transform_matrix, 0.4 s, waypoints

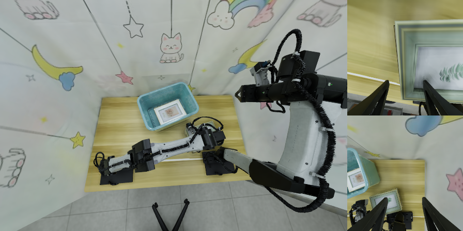R 272 -359 310, 46 -1 -89, -2 -100 0, 67. L 85 -144 65, 1 3 -100, 25 -97 -3, 67. Camera 46 -1 722, 33 -6 -94, -7 -100 4
right matrix: 0.887 -0.024 0.462 0.272 -0.022 -1.000 -0.009 -0.359 0.462 -0.002 -0.887 0.310; gripper: 0.067
left matrix: 0.969 0.245 0.005 0.085 0.245 -0.969 0.028 -0.144 0.012 -0.026 -1.000 0.065; gripper: 0.067

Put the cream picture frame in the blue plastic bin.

right matrix: 0.886 -0.024 0.462 0.272 -0.022 -1.000 -0.009 -0.359 0.462 -0.002 -0.887 0.310; gripper: 0.068
left matrix: 0.967 0.254 -0.007 0.085 0.255 -0.967 0.020 -0.146 -0.001 -0.021 -1.000 0.063; gripper: 0.006
